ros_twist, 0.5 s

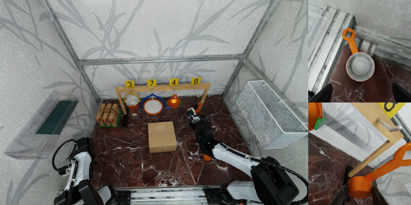R 404 -212 210, 97 -17 -16, -3 -77 63, 35. L 123 477 74, -19 49 -85, 92 38 1, 90. Camera -54 50 869, 65 1 -76, -2 -100 -3

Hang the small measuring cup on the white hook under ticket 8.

right_twist: {linear: {x: 0.034, y: -0.002, z: -0.017}, angular: {x: -0.02, y: -0.01, z: 0.01}}
right_gripper: {position: 0.000}
left_twist: {linear: {x: 0.000, y: 0.000, z: 0.000}, angular: {x: 0.00, y: 0.00, z: 0.00}}
left_gripper: {position: 0.091}
